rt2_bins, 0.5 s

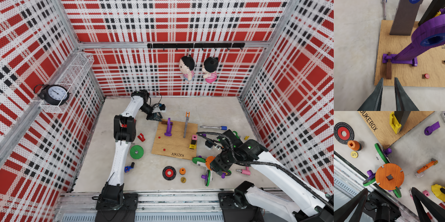R 152 -201 144, 19 17 -97, 69 -72 1, 93. L 478 96 76, -13 -70 -70, -99 17 1, 25. Camera -126 56 880, 64 0 -77, -1 -100 0

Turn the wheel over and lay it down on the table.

0 128 129 128 128 128 128 0 128 128 128 128 128 128 188
